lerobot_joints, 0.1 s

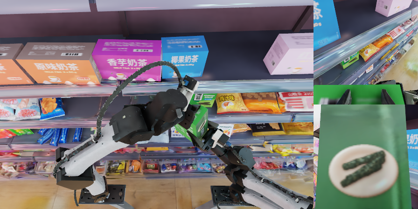R joints 41 45 12 58 -11 -7, 195 -97 236, 54 73 43, 73 -66 20, 70. L joints -70 94 122 -55 -22 -17, 210 -70 356, 64 -64 -42, -67 -73 11, 40. Camera -123 33 837, 57 2 -82, 1 -100 -2
{"right_j1.pos": 40.8, "right_j2.pos": 44.5, "right_j3.pos": 12.2, "right_j4.pos": 58.4, "right_j5.pos": -11.4, "right_j6.pos": -7.0, "right_grip.pos": 75, "left_j1.pos": -69.5, "left_j2.pos": 93.6, "left_j3.pos": 122.1, "left_j4.pos": -55.5, "left_j5.pos": -21.7, "left_j6.pos": -17.5, "left_grip.pos": 43}

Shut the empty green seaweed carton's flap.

{"right_j1.pos": 40.7, "right_j2.pos": 44.4, "right_j3.pos": 12.3, "right_j4.pos": 58.3, "right_j5.pos": -11.5, "right_j6.pos": -7.1, "right_grip.pos": 74, "left_j1.pos": -69.3, "left_j2.pos": 93.9, "left_j3.pos": 122.0, "left_j4.pos": -55.3, "left_j5.pos": -21.1, "left_j6.pos": -17.3, "left_grip.pos": 43}
